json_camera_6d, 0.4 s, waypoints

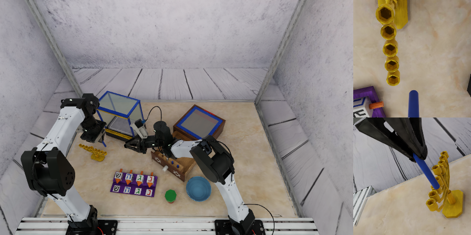R -228 124 851, -99 12 3, -1 -37 93, 24. L -350 105 847, 2 60 80, 32 -76 57, 8. Camera 879, 0 -65 -76
{"right": {"position": [-0.228, 0.124, 0.851], "rotation": [-0.119, -0.921, -0.372, -0.014, -0.373, 0.928], "gripper": 0.024}, "left": {"position": [-0.350, 0.105, 0.847], "rotation": [-0.946, -0.248, 0.207, 0.323, -0.759, 0.565], "gripper": 0.008}}

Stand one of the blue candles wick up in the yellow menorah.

{"right": {"position": [-0.228, 0.127, 0.855], "rotation": [-0.123, -0.924, -0.362, -0.003, -0.364, 0.931], "gripper": 0.024}, "left": {"position": [-0.352, 0.120, 0.840], "rotation": [-0.949, -0.231, 0.213, 0.314, -0.718, 0.621], "gripper": 0.003}}
